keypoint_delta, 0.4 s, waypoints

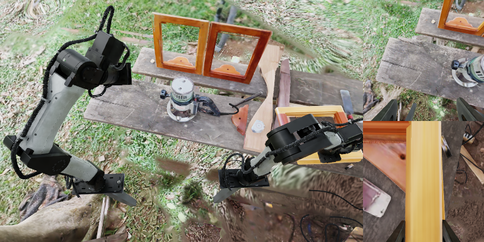R 626 839 284, 52 86 1, 2 0 -100, 41. L -212 547 469, -2 76 65, 100 0 2, 69. Camera 898, 1 88 47, 100 -1 0

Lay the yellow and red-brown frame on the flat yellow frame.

R502499499501498530502498472 L500500500505500500496500500
